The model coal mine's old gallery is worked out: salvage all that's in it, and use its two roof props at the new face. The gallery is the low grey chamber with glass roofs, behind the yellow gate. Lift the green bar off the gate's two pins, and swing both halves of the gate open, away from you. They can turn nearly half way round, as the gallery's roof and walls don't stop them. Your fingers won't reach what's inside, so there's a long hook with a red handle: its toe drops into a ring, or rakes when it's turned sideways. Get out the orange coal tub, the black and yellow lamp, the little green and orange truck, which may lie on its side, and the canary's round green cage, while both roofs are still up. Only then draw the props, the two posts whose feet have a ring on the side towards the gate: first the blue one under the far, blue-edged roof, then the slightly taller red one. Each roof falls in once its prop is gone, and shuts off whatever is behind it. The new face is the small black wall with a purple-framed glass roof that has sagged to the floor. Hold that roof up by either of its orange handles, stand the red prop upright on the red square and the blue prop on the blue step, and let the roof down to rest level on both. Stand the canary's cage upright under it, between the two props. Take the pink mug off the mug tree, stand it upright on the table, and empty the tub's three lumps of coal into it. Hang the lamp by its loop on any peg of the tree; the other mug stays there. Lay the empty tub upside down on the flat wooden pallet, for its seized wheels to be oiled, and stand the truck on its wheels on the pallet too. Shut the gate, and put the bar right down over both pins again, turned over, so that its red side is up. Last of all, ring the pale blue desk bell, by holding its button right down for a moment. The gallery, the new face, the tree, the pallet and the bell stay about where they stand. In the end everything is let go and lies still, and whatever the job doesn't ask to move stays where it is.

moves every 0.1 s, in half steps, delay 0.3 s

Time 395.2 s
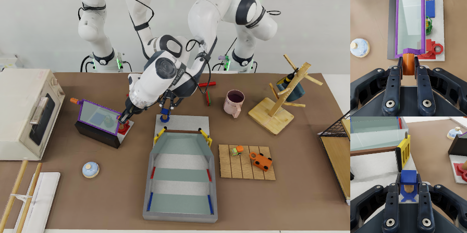C555 R490700392474549416404498528029e434588494 L451685372448585506538517591021e557616463

R414486537502520494490
R412486537502520492490
R408486539500522492490
R396488539500524494490
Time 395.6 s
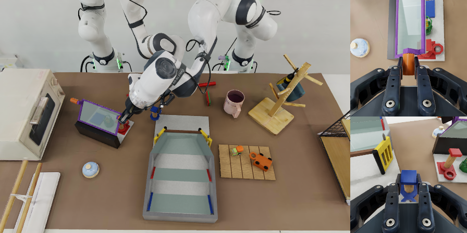C555 R478700394467549419407498537029e428586494 L451685372448585506538517591021e557616463

R414488535502520494490
R414488537502520492490
R408486539502522492490
R396488541500524492490
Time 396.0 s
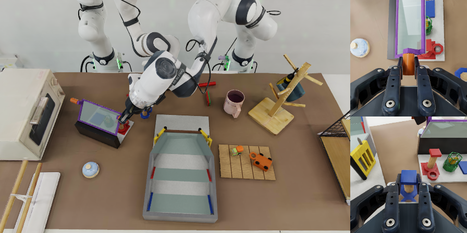C555 R466700396460548422411498545029e422584494 L451685372448585506538517591021e557616463

R416488537500518492490
R414490539500518492490
R410488541500518492490
R398488545500518492490
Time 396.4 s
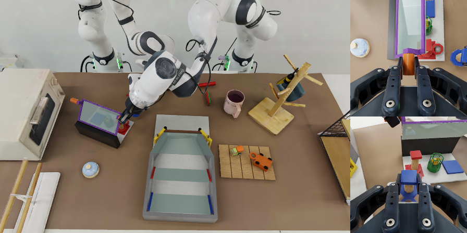C555 R455700399453548426415498553029e416582494 L451685372448585506538517591021e557616463

R418488539500514492490
R416488539500514492490
R412486537498512492490
R406488535498512492490
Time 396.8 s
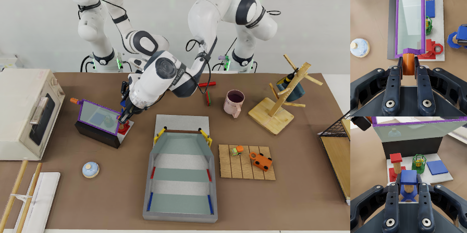C555 R443700402447548430420498559029e409581494 L451685372448585506538517591021e557616463

R398490523498510492490
R396492509496506492490
R418490505496502492490
R426494495496500492490
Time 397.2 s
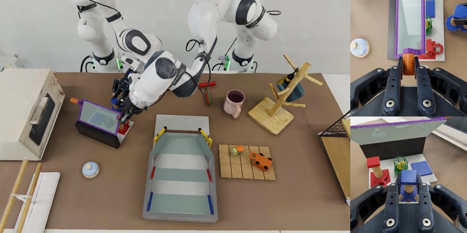C555 R431701406443549434424497564029e400581494 L451685372448585506538517591021e557616463

R432496487496500492490
R442498474496498492490
R452502468496498492490
R470498476496498492490
